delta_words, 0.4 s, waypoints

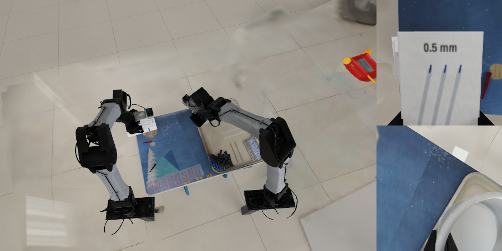R 20 816 510, -30 87 38, 69 -8 72, 11. L -266 868 495, 28 94 17, 31 7 -95, 61. Camera 933, -2 87 49, 100 2 0

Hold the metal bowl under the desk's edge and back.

R up 30 near 11 tipaway 2 tipleft 1 close 10 L right 7 down 19 near 14 tipnear 4 tipright 2 close 16
